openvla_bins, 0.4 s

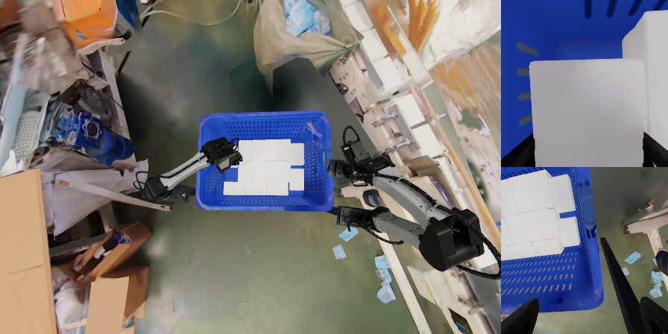R 382 16 855, 3 5 100, 99 14 -3, 93. L -132 -68 1327, 5 -31 95, 100 3 -4, 83. Camera 1757, -6 -12 -99

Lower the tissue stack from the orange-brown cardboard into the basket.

128 128 128 128 128 128 255 129 127 125 128 128 128 255
